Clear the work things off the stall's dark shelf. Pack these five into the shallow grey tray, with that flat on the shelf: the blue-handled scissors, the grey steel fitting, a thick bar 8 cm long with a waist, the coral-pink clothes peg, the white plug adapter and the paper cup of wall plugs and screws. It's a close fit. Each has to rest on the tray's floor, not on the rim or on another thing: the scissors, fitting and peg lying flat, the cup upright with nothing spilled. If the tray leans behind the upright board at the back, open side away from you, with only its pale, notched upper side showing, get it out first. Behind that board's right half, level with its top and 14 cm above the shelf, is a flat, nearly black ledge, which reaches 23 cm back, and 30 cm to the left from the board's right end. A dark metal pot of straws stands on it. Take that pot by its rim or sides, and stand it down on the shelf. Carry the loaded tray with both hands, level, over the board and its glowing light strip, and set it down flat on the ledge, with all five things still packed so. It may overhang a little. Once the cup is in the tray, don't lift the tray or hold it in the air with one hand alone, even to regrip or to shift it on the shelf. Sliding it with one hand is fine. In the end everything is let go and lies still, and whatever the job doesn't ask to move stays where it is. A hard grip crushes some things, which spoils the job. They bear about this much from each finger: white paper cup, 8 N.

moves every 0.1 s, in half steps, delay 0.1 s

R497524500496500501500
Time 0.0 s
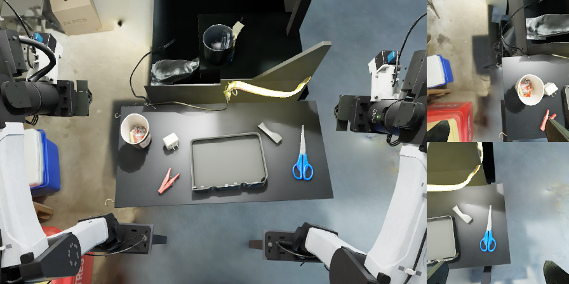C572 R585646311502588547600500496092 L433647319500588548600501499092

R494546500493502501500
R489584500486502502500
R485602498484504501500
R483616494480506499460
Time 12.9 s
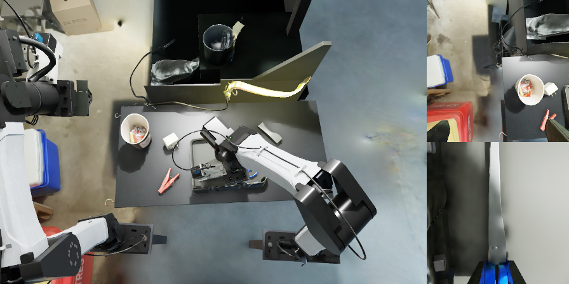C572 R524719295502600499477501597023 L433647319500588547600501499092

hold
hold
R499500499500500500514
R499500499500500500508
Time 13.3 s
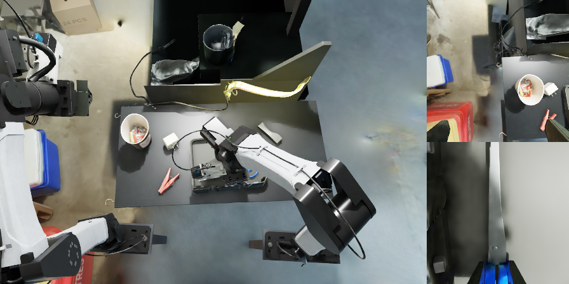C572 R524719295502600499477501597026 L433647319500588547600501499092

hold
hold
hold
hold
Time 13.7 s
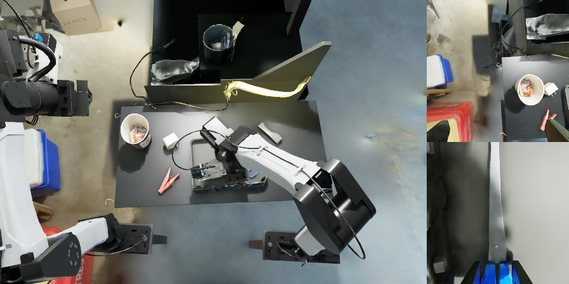C572 R524719295502600499478501597032 L433647319500588547600501499092

hold
R500486500503500503500 L516516488499506501500
R500474500505500506500 L533532477496510501500
R499446501514500512500 L561560457491520502500
R497420503519500518500 L579574444493526504500
R516412518524514524500 L586588437493528504460
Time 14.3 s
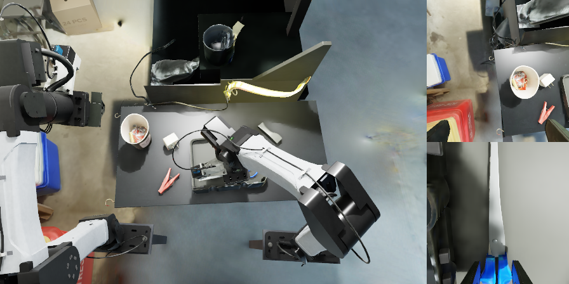C572 R523715295499600502478498597032 L440655314504590543599501490092

R537420531526530528500 L583594437493526504460
R569444551523554533516 L579600438491524502474
R592466562518568538516 L576604441491522502493
R602484566514576544509 L573606444491522502500
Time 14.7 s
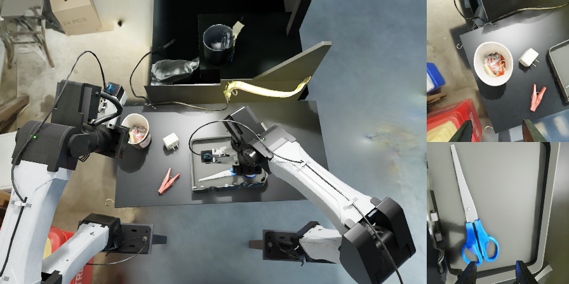C572 R529702303484597519499480598043 L455671303510593537595502469048

R599494564511574550500 L572608445492522500500
R595502559508572556500 L569610445492522500500
R590508559505568561500 L567612443492522500500
R573522547500556559500 L556604451492518500500
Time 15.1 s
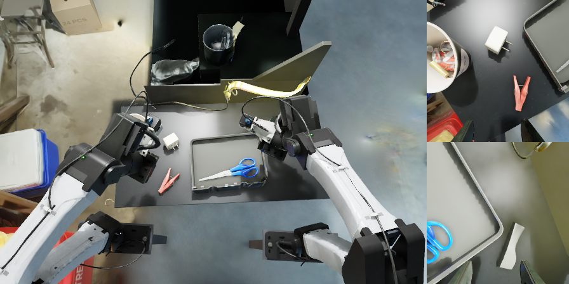C572 R550700320472586542552477582047 L470693293517594529587500450046

R555536536498546557500 L543596461494514500500
R524548508491524541500 L522570477496506501500
R502546487489510526500 L503548486
R489526483494502514500 L499522496
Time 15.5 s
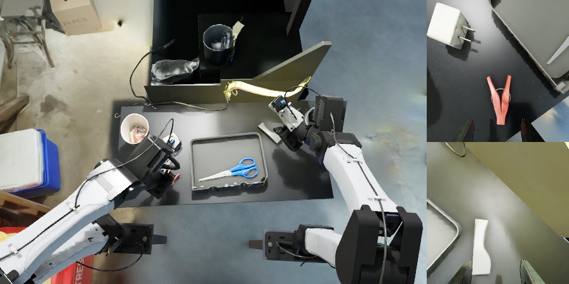C572 R558704327464579550570488570047 L476705288519595525582498443046

R492518486497500508500 L500510500
R496514487497502506500 L500506500
R499514487 L500506500
R499514487 L500506500
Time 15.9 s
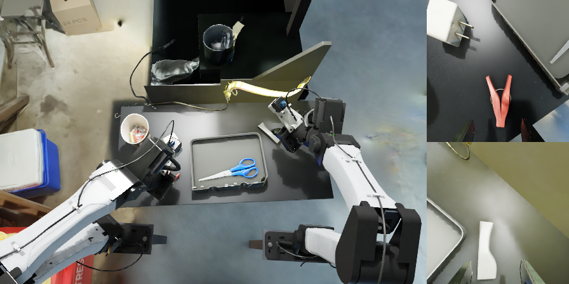C572 R557705326461578550571491570047 L476706288519595525583498444046

R499514487 L500506500
R502510490 L499506499
R502504496
hold
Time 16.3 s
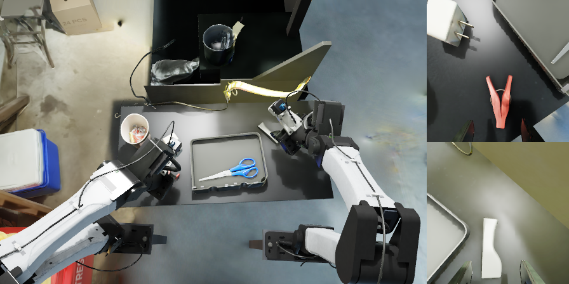C572 R557706325460578548572493570047 L476707288518595525583499444046

hold
hold
L502506493497498500500
L503514489493494501500
L503526489490494507500
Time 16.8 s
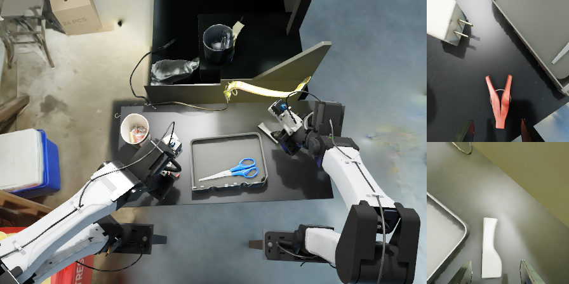C572 R557707324460578548572493570047 L476707287518595524583499445046

L502534493487494509500
L499540496487496512500
L497540497487498512500
L497538497488500511500
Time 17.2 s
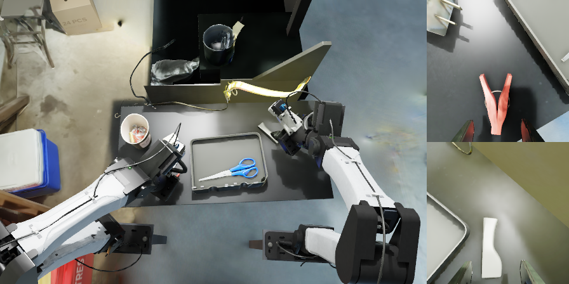C572 R557707324460578548572493570047 L476713286512598518585499447046

L497536500488500511500
L499526499491500508500
L497518500493500507500
L501506501
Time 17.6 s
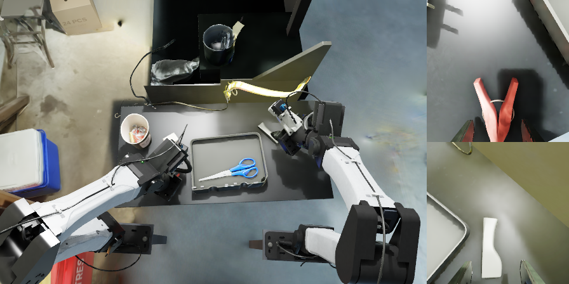C572 R557707324460578548572493570047 L476719285506599512585501447046

hold
L504496504501500499495
L504496504501500499495
L504496504501500499494
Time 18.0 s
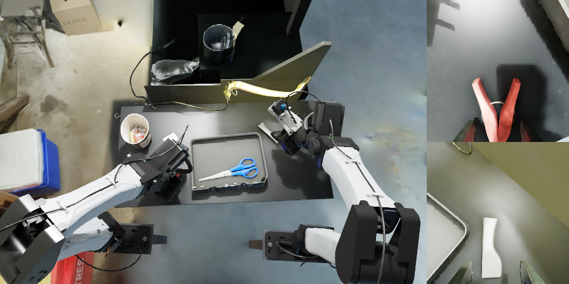C572 R557707324460578548572493570047 L475720285505599510585502447043

L504496504501500499494
L503496503501500499494
L503496503501500499494
L503496503501500499494
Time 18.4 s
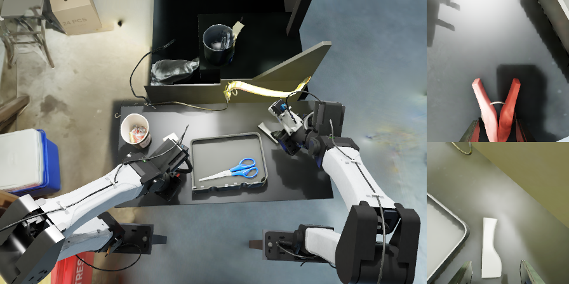C572 R557706325460578549572493570047 L475720285505599510585502447035

L503496503501500499494
L503496503501500499494
L503496503501500499494
L503496503501500499495
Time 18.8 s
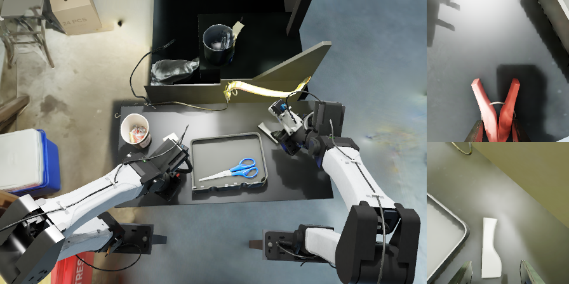C572 R557706325460578549572493570047 L475720285505599510585502447029

L503496503501500499495
L503482503506500495507
L504466504512500489500
L505440506518498481500
